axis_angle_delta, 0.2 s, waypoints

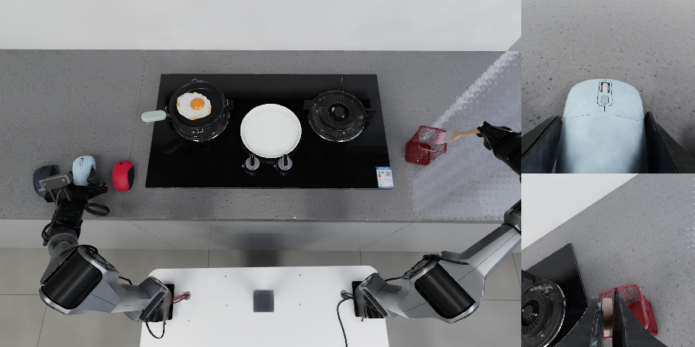R 335 -499 258, 80 -2 -59, -34 -84 -43, 5. L 331 507 38, 88 17 -44, 17 -98 -2, 55. Camera -3 4 893, 36 0 -93, -1 -100 -1

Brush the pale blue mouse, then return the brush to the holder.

right position: 2.0 -1.8 -1.3; rotation: 0.28 0.15 0.95 2.9; gripper: 0.0
left position: 0.3 -0.8 -0.1; rotation: -0.16 -0.23 -0.96 2.6; gripper: 1.5
